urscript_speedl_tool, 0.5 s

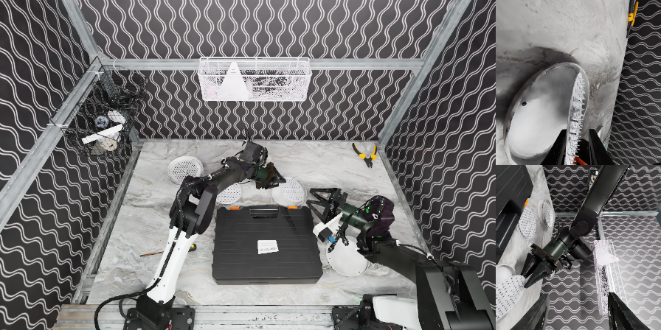R 199 670 423, -87 1 50, 0 -100 1, 61. L 130 814 587, 82 57 7, 57 -82 4, 25. Camera 879, 0 77 64, 100 0 0

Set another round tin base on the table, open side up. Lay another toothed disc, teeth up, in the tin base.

speedl(in_tool([-0.001, -0.001, 0.000, 0.00, 0.00, 0.00]), a=5) # right
rq_move(91) # right
speedl(in_tool([-0.006, -0.023, -0.044, 0.18, -0.01, 0.01]), a=5) # left
rq_move(185) # left
